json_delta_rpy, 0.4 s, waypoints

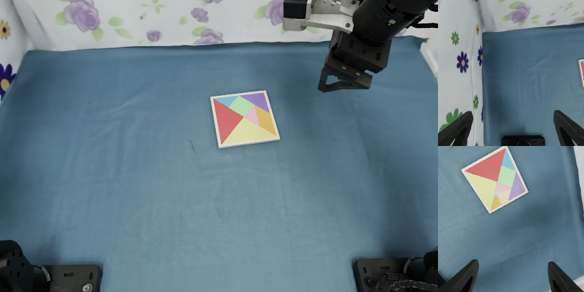R 305 -162 190, 23 14 -96, 92 -36 16, 78. L 277 351 316, 46 -1 -89, -2 -100 0, 94. Camera -5 31 497, 47 -3 -88, -2 -100 3

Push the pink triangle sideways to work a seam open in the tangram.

{"right": {"position": {"x": 15.0, "y": 77.6, "z": -113.0}, "rotation": {"roll": -8.1, "pitch": 4.0, "yaw": 29.4}}}
